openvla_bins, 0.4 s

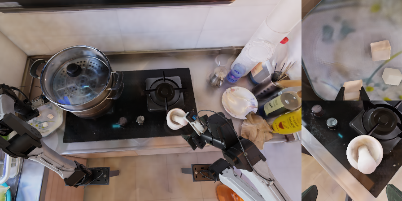R 168 120 718, -48 -12 87, 67 -69 27, 89. L -616 73 904, -5 34 94, 65 72 -22, 18. Camera 924, 0 -37 -93

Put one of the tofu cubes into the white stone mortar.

129 128 126 128 133 139 249 128 128 128 128 129 128 44
